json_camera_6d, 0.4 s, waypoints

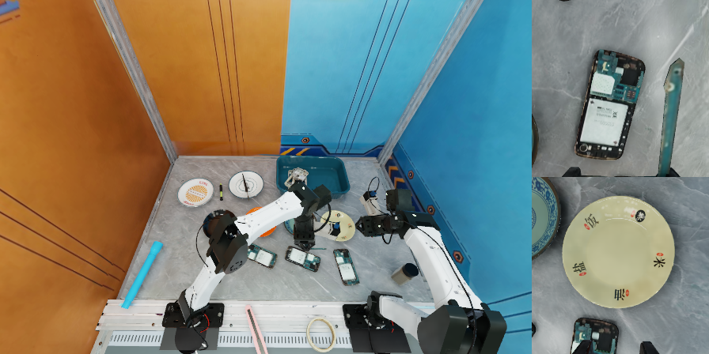R 349 177 797, -22 23 95, 97 -7 25, 27. L 144 234 776, 20 78 60, -16 62 -76, 47. Camera 874, 0 -65 -76
{"right": {"position": [0.349, 0.177, 0.797], "rotation": [-0.121, -0.970, 0.211, 0.967, -0.067, 0.246], "gripper": 0.027}, "left": {"position": [0.144, 0.234, 0.776], "rotation": [0.968, -0.056, -0.244, -0.157, 0.625, -0.765], "gripper": 0.047}}

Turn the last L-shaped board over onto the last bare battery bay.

{"right": {"position": [0.371, 0.188, 0.801], "rotation": [-0.039, -0.945, 0.325, 0.995, -0.008, 0.096], "gripper": 0.027}, "left": {"position": [0.138, 0.249, 0.785], "rotation": [0.956, 0.184, -0.227, -0.291, 0.662, -0.690], "gripper": 0.040}}
